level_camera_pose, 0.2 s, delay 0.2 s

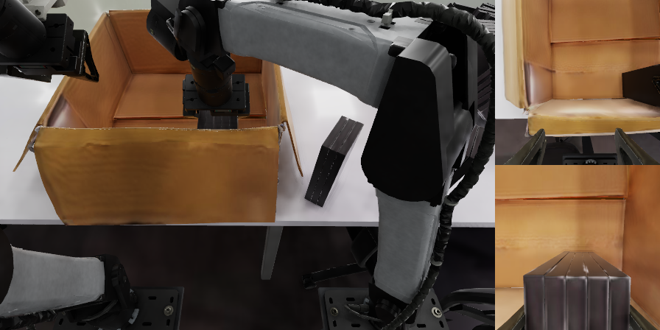R -54 374 413, -2 92 39, 100 1 3, 73. L -262 247 355, 0 89 45, 100 0 0, 68. Camera 555, 0 79 61, 100 0 0
R486594353498592539600501503073 L434562339500589545600500500068

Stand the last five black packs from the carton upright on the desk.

R486592354500592538600500502032
